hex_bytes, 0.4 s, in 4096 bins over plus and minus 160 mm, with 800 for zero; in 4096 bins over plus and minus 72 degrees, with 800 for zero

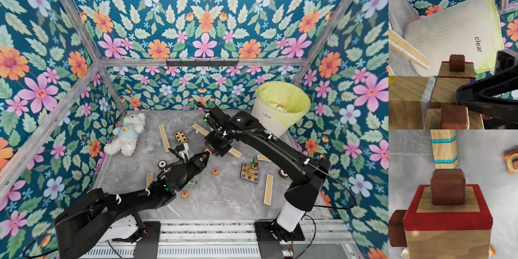R 76 571 336, -26 95 17, 67 30 -68, 31. L 54 582 315, 67 8 74, 27 -95 -15, 31. Camera 799, 0 78 62, 100 0 0

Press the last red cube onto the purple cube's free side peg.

8147F47FC80B80780AFFF85580981175482180DFFF
